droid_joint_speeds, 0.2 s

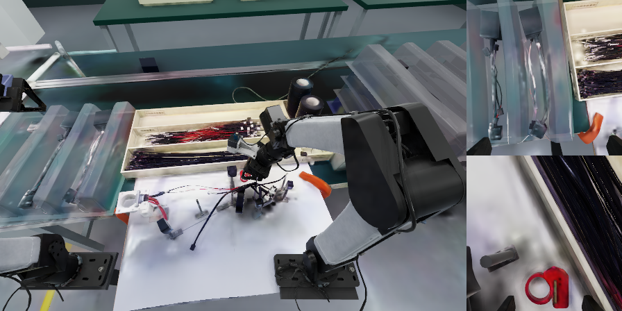R joints 17 94 49 -31 -25 -48, 281 -151 52, 10 47 -88, 93 -36 -8, 55. L joints 13 76 97 -84 6 12, 273 356 322, 47 0 -88, -1 -100 0, 95. Camera -65 -108 607, 59 0 -81, 0 -100 0

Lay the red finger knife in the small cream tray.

[0.02, 0.08, -0.13, 0.22, 0.01, 0.02, 0.43, 0.00, 0.00, 0.00, 0.00, 0.00, 0.00, 0.00]
